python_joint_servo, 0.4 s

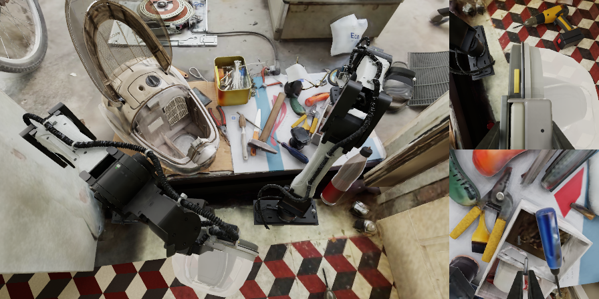R joints -31 114 98 -70 -2 -30, 345 -427 112, 8 -2 -100, -1 -100 1, 5. L joints -125 61 76 -70 -11 -16, -119 5 279, -17 -57 -80, -96 27 1, 42. Camera -196 -11 842, 46 -2 -89, 1 -100 2
right.servo_j([-0.533, 1.989, 1.712, -1.218, -0.029, -0.518])
right.gripper.move(0.005)
left.servo_j([-2.189, 1.065, 1.329, -1.221, -0.199, -0.282])
left.gripper.move(0.042)

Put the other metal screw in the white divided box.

right.servo_j([-0.529, 1.983, 1.640, -1.119, -0.058, -0.542])
right.gripper.move(0.001)
left.gripper.move(0.023)
